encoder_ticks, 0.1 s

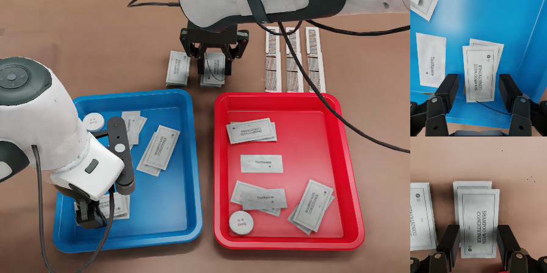R joints 38 58 5 -62 -5 118 48, 574 -22 31, -2 -2 -100, -8 -100 2, 46. L joints 1 13 -47 -152 26 159 5, 257 200 23, 0 0 -100, -97 -24 0, 59. Camera -3 -5 702, 51 1 -86, 0 -100 -1
2478,2708,2107,1347,1986,3387,2597,46,2059,2195,1513,316,2343,3860,2109,59

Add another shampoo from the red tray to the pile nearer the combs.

2479,2722,2106,1356,1985,3406,2597,36,2027,2211,1545,322,2379,3866,2067,58
